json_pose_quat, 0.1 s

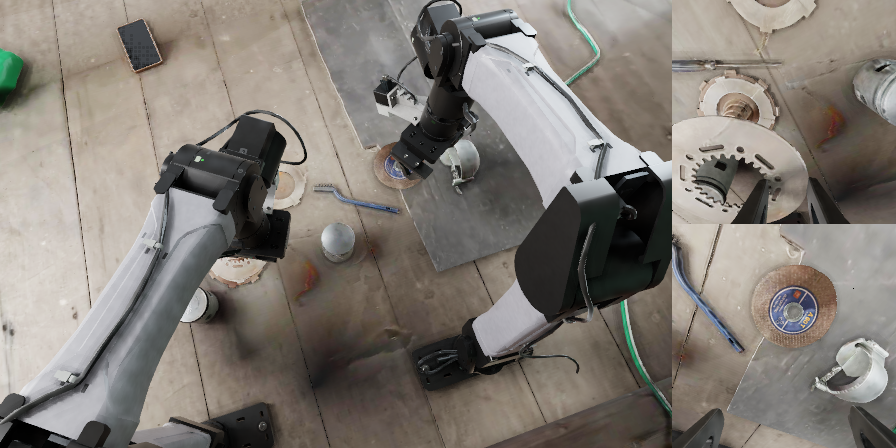R 331 -248 115, -1 0 -100, 51 -86 -1, 91. L 259 57 119, 0 1 -100, -42 -91 -1, 30. Camera 88 -11 688, 29 -9 -95, -30 -95 0
{"right": {"position": [0.331, -0.248, 0.115], "rotation": [0.001, -0.965, -0.263, 0.007], "gripper": 0.091}, "left": {"position": [0.259, 0.057, 0.119], "rotation": [0.005, -0.977, 0.215, 0.001], "gripper": 0.030}}

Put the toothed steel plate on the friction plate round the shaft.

{"right": {"gripper": 0.092}, "left": {"position": [0.275, 0.069, 0.107], "rotation": [-0.004, -0.979, 0.201, -0.015], "gripper": 0.019}}
